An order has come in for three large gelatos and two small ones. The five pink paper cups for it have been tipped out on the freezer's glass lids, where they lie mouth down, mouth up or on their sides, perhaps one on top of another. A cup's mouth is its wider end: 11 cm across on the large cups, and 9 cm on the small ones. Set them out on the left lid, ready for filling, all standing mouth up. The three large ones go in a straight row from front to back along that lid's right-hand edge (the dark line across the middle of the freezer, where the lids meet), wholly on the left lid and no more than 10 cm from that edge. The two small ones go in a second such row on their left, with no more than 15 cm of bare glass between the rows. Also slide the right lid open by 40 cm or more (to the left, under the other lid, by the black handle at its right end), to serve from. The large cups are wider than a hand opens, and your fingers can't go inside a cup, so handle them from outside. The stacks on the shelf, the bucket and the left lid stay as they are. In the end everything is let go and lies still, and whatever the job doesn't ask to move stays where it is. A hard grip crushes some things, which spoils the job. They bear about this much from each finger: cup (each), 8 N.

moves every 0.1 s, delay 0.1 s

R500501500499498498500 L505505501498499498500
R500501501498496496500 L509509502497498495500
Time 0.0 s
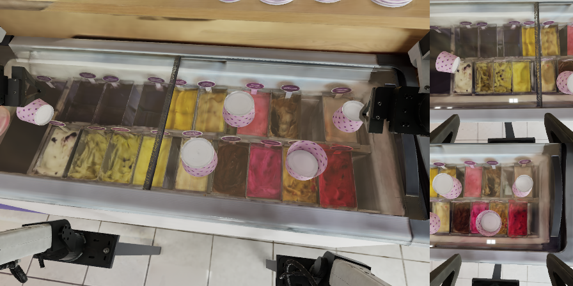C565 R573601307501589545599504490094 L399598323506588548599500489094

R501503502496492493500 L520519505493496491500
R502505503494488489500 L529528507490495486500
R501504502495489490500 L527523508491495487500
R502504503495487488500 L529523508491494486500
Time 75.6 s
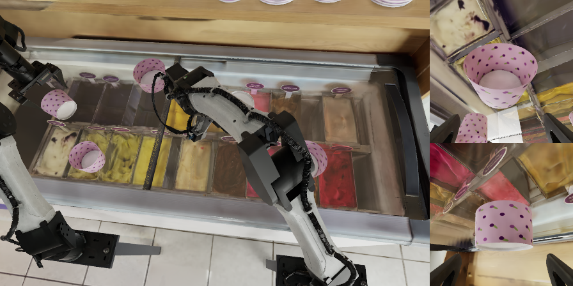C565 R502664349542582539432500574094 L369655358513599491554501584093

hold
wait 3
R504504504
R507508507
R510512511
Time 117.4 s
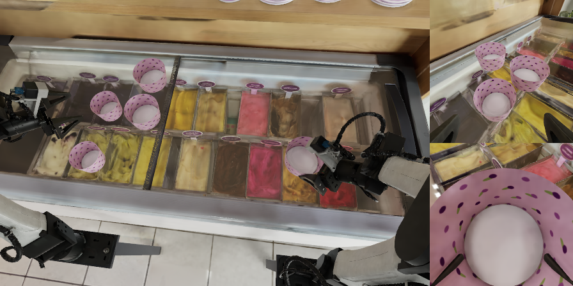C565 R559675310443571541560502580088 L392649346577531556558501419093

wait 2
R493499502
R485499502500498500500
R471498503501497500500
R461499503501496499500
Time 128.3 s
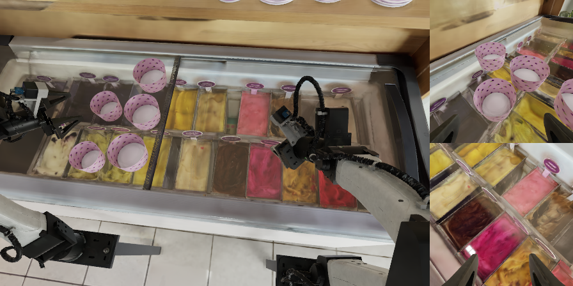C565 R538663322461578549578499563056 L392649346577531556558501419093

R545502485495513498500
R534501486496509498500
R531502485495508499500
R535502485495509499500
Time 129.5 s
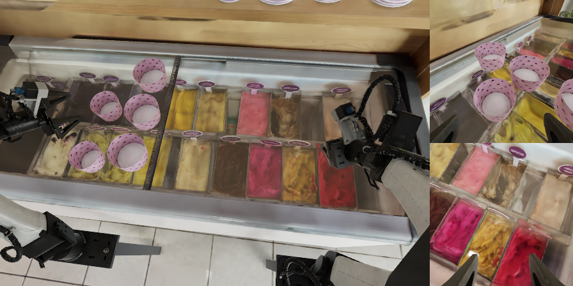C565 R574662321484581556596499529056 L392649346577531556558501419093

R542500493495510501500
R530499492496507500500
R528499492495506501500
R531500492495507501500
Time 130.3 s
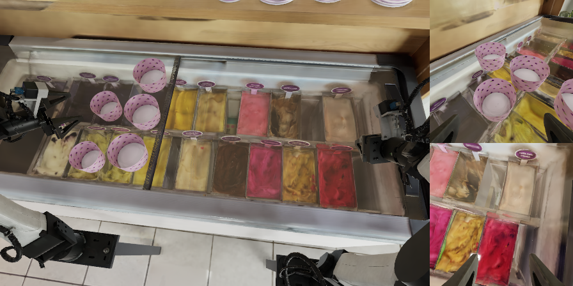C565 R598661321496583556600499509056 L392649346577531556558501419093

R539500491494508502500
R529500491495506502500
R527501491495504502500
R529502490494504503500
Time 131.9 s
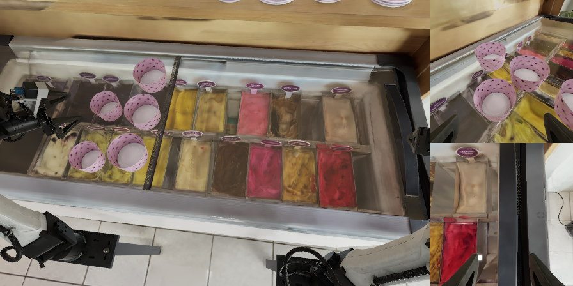C565 R631660322507585552599499488056 L392649346577531556558501419093

R507502489496501503500
R505502490496500503500
R501503490496500503500
R498503490496500504500
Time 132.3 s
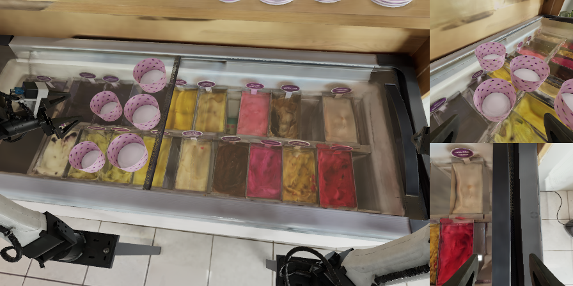C565 R634660322508585552599499487056 L392649346577531556558501419093

R497503489496499504500
R497503490496499503500
R497503490496500503500
R497502491497500503500
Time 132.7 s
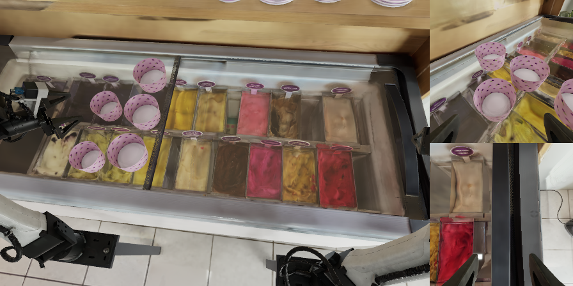C565 R634660321507586551599499487056 L392649346577531556558501419093

R498502494498500502500
R499501497
hold
hold
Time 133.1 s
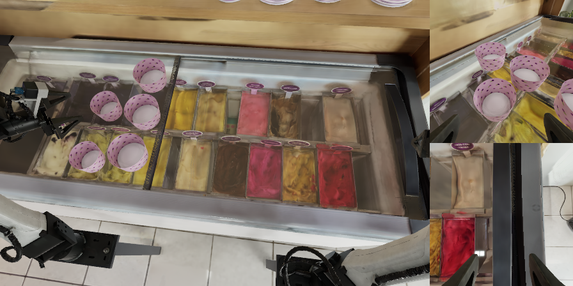C565 R633661319505587549599501487056 L392649346577531556558501419093

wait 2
R500504502
R501509504
R502520507
R503527510
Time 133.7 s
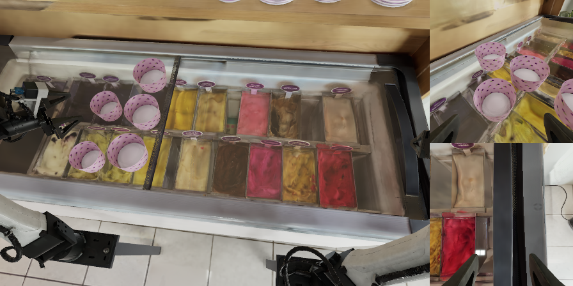C565 R633663319504588548599502487056 L392649346577531556558501419093

R503522510
R502521509
R500520508
R499522508
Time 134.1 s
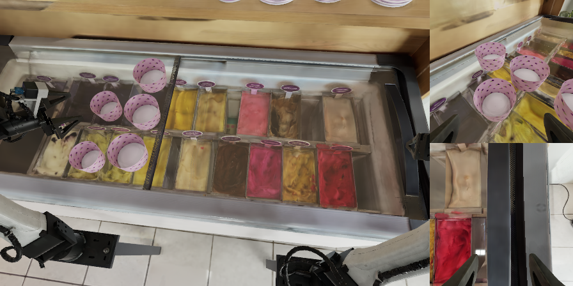C565 R635669321505587548599502487056 L392649346577531556558501419093

R497520507
R497517506
R496515505
R496515504
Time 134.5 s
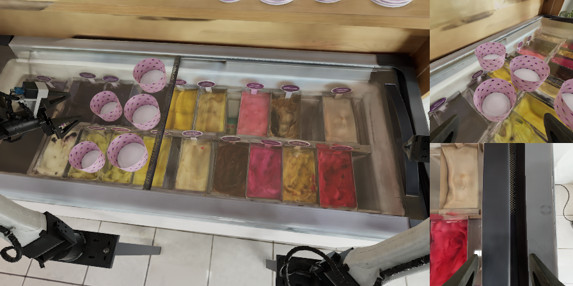C565 R636673322505587549599501488056 L392649346577531556558501419093

R495516504
R495514504
R495513504
R495512503
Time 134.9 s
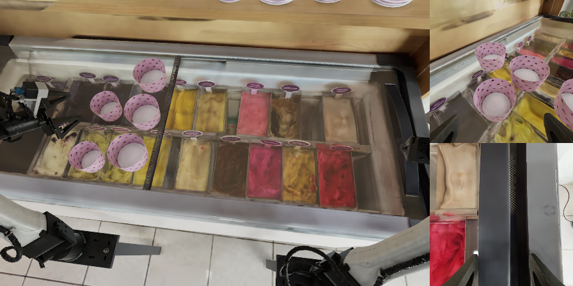C565 R636676322505587549599501488056 L392649346577531556558501419093

R495511503
R495510502
R494508502
R494507502
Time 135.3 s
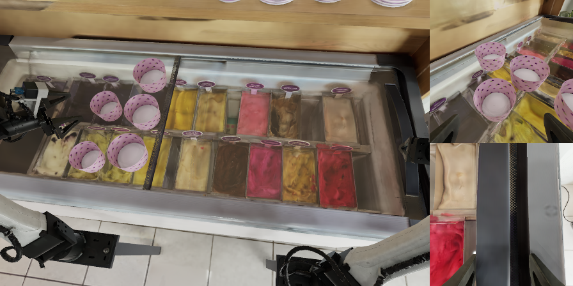C565 R636677322505587549599501488056 L392649346577531556558501419093

R494507502
R494507502
R496505502
R498502502
hold
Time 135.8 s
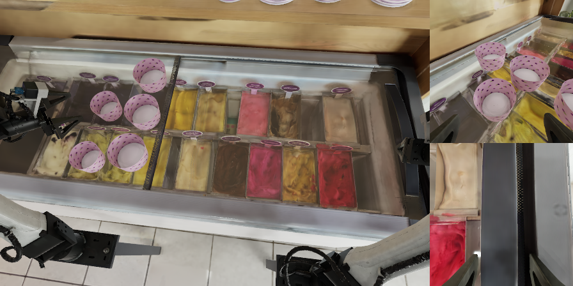C565 R634679323505587549599501487056 L392649346577531556558501419093

hold
hold
hold
hold
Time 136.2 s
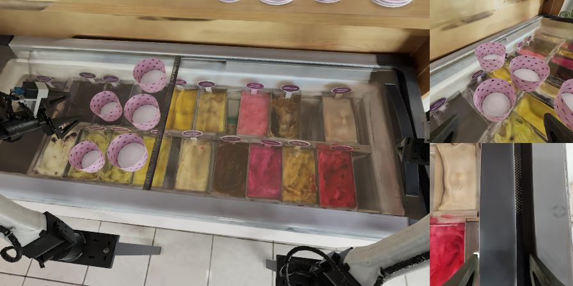C565 R635679323506587549599501487056 L392649346577531556558501419093

R499501499500499501494
R500501499500499501494
R500500500500499500488
R500500500500499500488
R500500500500499500488
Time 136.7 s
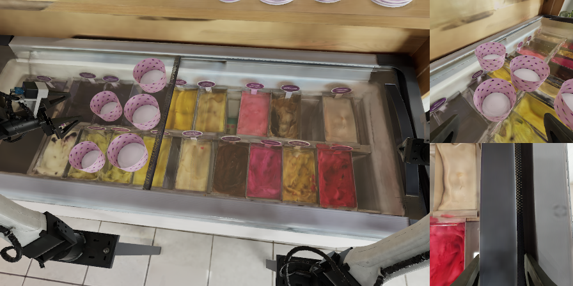C565 R634679323505587549599501487041 L392649346577531556558501419093

R502499499500500500488
R503499499500500499492
R503499500500500499493
R503499500500500499494
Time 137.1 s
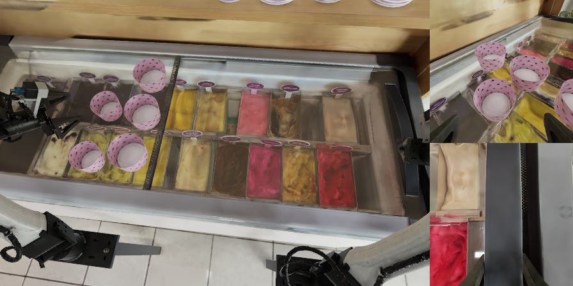C565 R633679323504587549599502488036 L392649346577531556558501419093

R502499500500500499494
R500499501500500499504
R499499501
R491499501
R485499501
R472499502
R458499504
R444500506
R432499507498498505500
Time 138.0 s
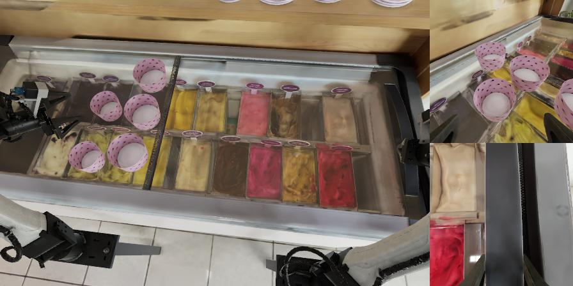C565 R632679323513585551599494485036 L392649346577531556558501419093

R430499507498498507500
R428499508498497508500
R428499508498497508500
R431499507499497508500
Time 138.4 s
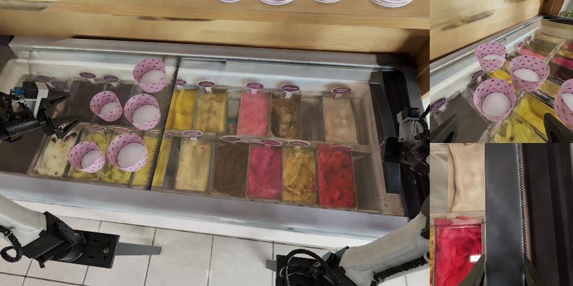C565 R618679324513586549599494484036 L392649346577531556558501419093

R428499507499497508500
R427499508500497508500
R430499508500497508500
R429499508500497507500
